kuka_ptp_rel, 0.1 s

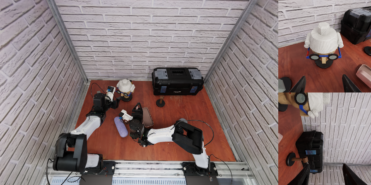R joints 69 119 66 53 75 -93, 321 66 201, 99 -12 -1, 1 4 100, 58. L joints -3 79 40 16 17 7, 410 231 189, 86 -34 -38, -37 -93 0, 62. Camera -116 73 900, 62 -1 -78, 1 -100 2

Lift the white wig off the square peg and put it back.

R: PTP_REL {A1 0.00, A2 -0.23, A3 -0.06, A4 -0.90, A5 -0.13, A6 0.78}
R: GRIP(58.1)
L: GRIP(62.4)
